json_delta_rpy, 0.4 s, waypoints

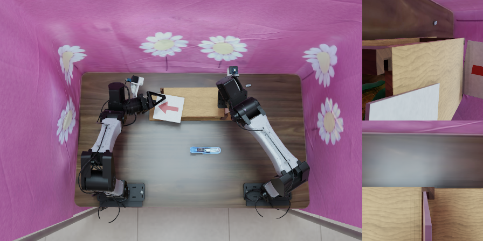R 380 -127 209, 49 0 -87, 0 -100 0, 3. L 371 145 134, 28 -88 -37, 0 -39 92, 94. Camera 82 57 1314, 17 0 -99, 0 -100 0

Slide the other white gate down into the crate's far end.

{"right": {"grip": 0.00}, "left": {"position": {"x": -3.8, "y": -8.3, "z": 5.1}, "rotation": {"roll": -5.0, "pitch": -0.4, "yaw": -4.9}}}
